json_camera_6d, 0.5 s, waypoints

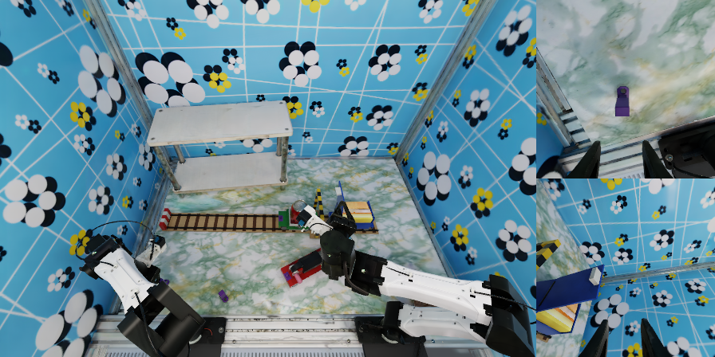R 210 87 709, 28 -71 64, 20 -61 -76, 33. L -366 314 763, 5 53 85, 94 26 -21, 40. Camera 894, -1 -64 -77
{"right": {"position": [0.210, 0.087, 0.709], "rotation": [-0.940, -0.338, 0.031, 0.196, -0.614, -0.765], "gripper": 0.033}, "left": {"position": [-0.366, 0.314, 0.763], "rotation": [0.330, -0.809, 0.486, 0.943, 0.255, -0.215], "gripper": 0.040}}

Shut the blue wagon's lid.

{"right": {"position": [0.220, 0.071, 0.803], "rotation": [-0.895, -0.226, 0.384, -0.164, -0.634, -0.756], "gripper": 0.033}, "left": {"position": [-0.366, 0.314, 0.763], "rotation": [0.331, -0.810, 0.485, 0.942, 0.256, -0.216], "gripper": 0.039}}
